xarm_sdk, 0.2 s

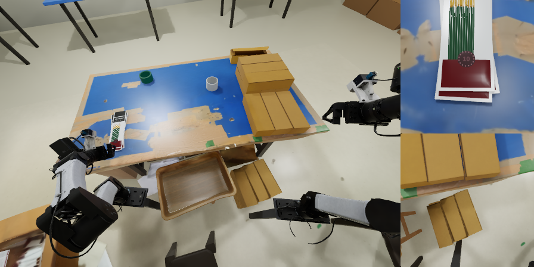R 270 -446 321, 47 -1 -88, 0 -100 1, 95. L 196 536 103, 64 19 -74, 27 -96 -1, 95. Camera -71 -3 735, 52 8 -85, 8 -100 -5
right.set_servo_cartesian([270.2, -446.5, 321.1, 179.6, -28.1, 0.0])
right.set_gripper_position(850)
left.set_servo_cartesian([196.3, 535.7, 102.9, -179.4, -42.0, 15.5])
left.set_gripper_position(850)

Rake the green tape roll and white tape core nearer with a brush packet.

left.set_servo_cartesian([197.0, 536.6, 98.4, -180.2, -44.0, 15.5])
